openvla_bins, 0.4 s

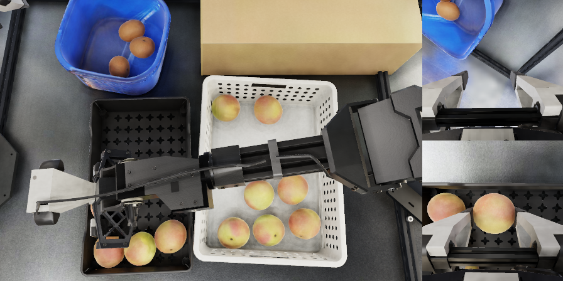R -187 116 615, -40 30 87, -5 -95 31, 50. L -342 -214 584, 22 -17 96, -85 45 28, 61. Camera 691, 2 -28 -96

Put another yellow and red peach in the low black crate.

128 131 137 128 128 128 182 128 128 128 128 128 128 253
